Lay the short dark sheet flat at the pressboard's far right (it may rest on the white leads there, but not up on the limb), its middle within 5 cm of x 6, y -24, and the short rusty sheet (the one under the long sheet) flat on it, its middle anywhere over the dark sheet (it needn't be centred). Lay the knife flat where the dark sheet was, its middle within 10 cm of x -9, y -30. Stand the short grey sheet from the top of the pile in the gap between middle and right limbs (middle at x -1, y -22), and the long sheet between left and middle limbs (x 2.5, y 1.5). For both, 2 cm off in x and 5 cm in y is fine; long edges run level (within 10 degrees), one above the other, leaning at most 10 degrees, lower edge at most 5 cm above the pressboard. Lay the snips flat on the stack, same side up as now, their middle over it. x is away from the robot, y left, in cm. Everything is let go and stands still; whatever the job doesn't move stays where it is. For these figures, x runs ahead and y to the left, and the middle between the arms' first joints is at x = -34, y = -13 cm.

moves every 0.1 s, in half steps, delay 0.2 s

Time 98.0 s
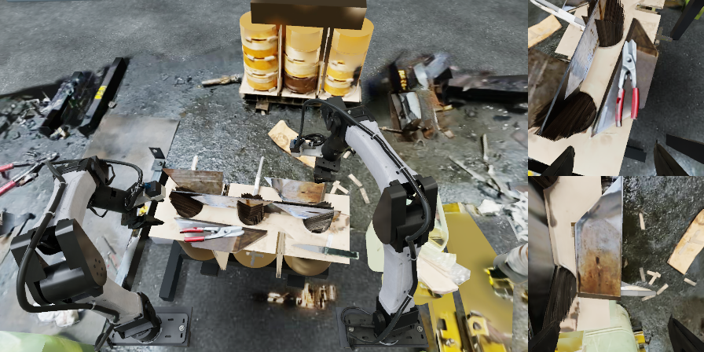C557 R542687382479597515518489598091 L429686345565575512515502401065

R514468498507500505500 L493488509508500499500
R510472497505500506500 L493490509508498499500
R506478497 L493490509506498499500
R504480500503500506500 L495490509
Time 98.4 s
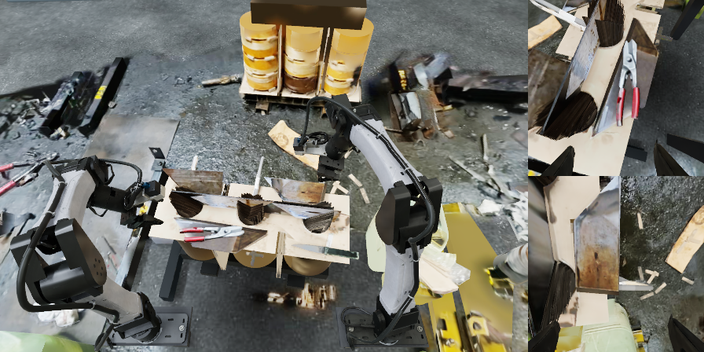C557 R544685382478596516518488598091 L428686345565575512515503401065

R502480500505500506500 L499490506
R500482500505500506500 L500494504
R500482500503500506500 L502496502
R500486500
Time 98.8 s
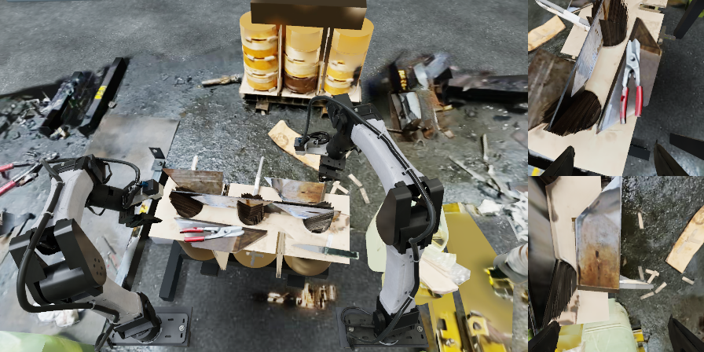C557 R544685382478596516518488598091 L428685346565575514515505401065

R500490500
R500494500
R500496500
hold
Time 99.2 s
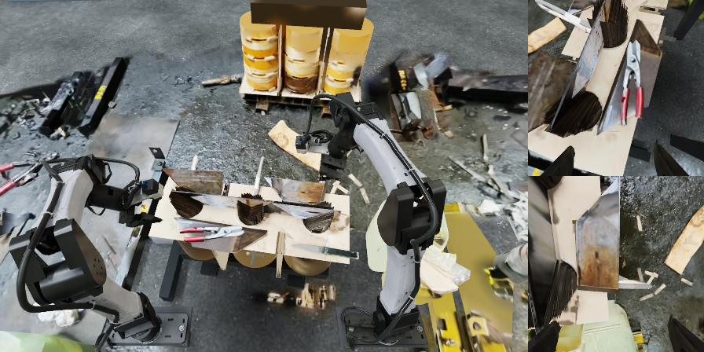C557 R544683382476596517518488598091 L428684346565574514516505401065

hold
hold
hold
hold
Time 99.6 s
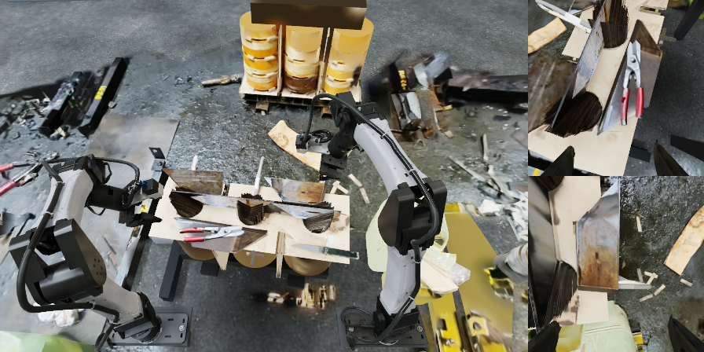C557 R544683382475595517518487598091 L428684346565574514516505401065

hold
hold
hold
hold
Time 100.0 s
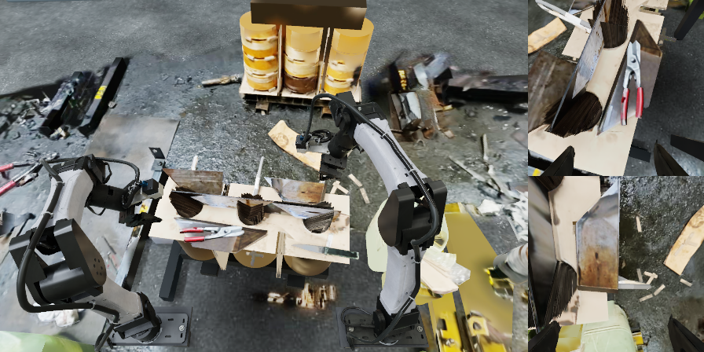C557 R544683382475595517518487598091 L428684346565574514516505401065

hold
hold
hold
hold
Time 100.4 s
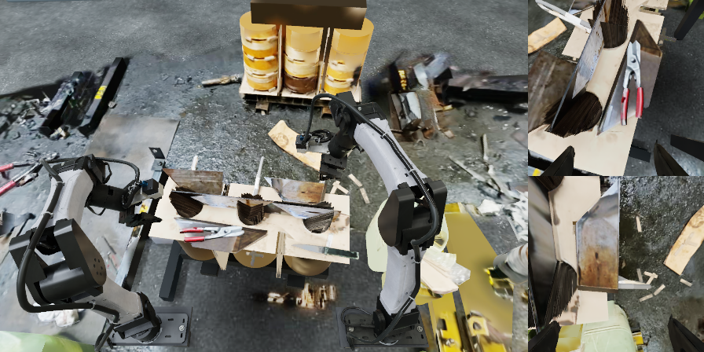C557 R544683382475595517518487598091 L428684346565574514516505401065

done
